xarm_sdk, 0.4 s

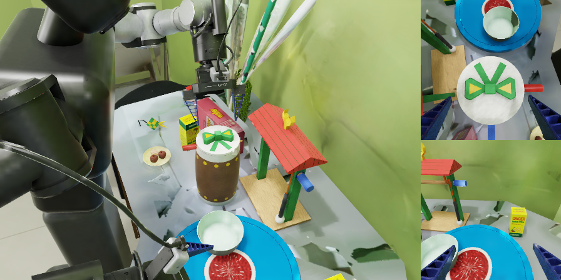R 249 -312 244, 93 27 -24, 28 -96 1, 103. L 321 91 282, 0 -58 -82, -100 0 0, 103. Camera 169 -611 851, 14 73 -67, 98 -19 0
right.set_servo_cartesian([248.5, -311.8, 244.4, 176.6, -75.9, 19.8])
right.set_gripper_position(850)
left.set_servo_cartesian([320.9, 91.2, 282.4, -179.9, -35.3, -89.9])
left.set_gripper_position(850)

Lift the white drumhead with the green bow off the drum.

left.set_servo_cartesian([321.2, 92.4, 272.9, -179.8, -35.0, -89.9])
